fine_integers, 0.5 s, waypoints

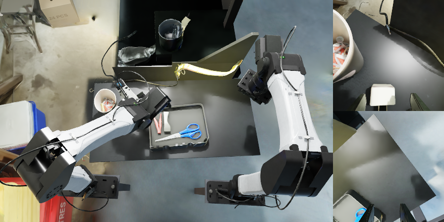R 313 -279 165, 13 -9 -99, -56 -83 0, 33. L 289 121 85, 54 30 -79, 59 -80 10, 55. Camera 0 -5 876, 32 0 -95, 5 -100 1
31332,-27883,16486,29442,-9078,2339,3277,28859,12133,8466,-27042,-9495,-9796,5523

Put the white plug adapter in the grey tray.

31334,-27883,16486,29442,-9078,2340,3360,28363,12264,3741,-26403,-9004,-8620,5554
